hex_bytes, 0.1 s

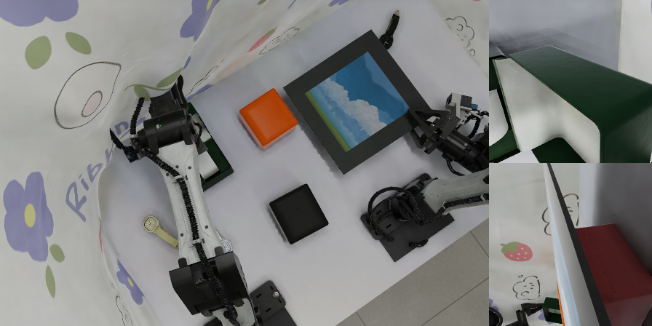R 380 897 209, -75 20 63, 11 98 -18, 45. L -147 857 169, -11 97 20, -47 -23 85, 84. Camera 977, 0 99 11, 100 0 0

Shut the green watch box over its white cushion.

80080080080080080087C7FA7A97F68008008001C1
